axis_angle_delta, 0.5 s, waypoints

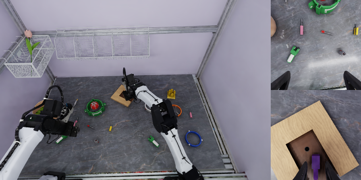R 542 -23 28, 45 24 -86, 48 -88 0, 33. L 236 269 161, 33 -6 -94, -17 -99 0, 93. Camera -106 -60 888, 63 -1 -78, -2 -100 -1

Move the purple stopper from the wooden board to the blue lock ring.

right position: 0.0 0.1 0.0; rotation: -0.60 0.80 -0.01 0.4; gripper: 0.0
left position: 0.0 0.0 0.0
